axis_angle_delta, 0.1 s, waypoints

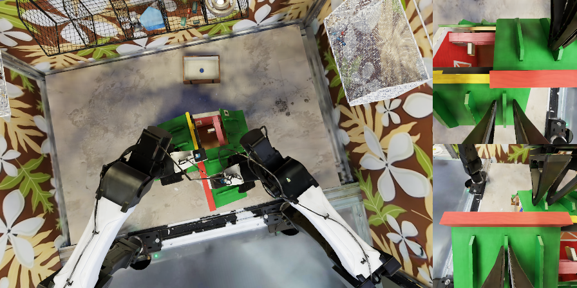R 201 -75 226, -3 73 -69, 100 5 1, 5. L 269 23 227, 3 -42 -91, -100 -6 -1, 27. Camera 248 -70 867, 8 -2 -100, -21 -98 0

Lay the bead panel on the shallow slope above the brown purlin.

right position: 0.1 0.0 0.0; rotation: -0.87 0.32 0.38 0.9; gripper: 0.0
left position: 0.1 0.5 1.0; rotation: 0.59 0.81 -0.06 0.7; gripper: 2.8
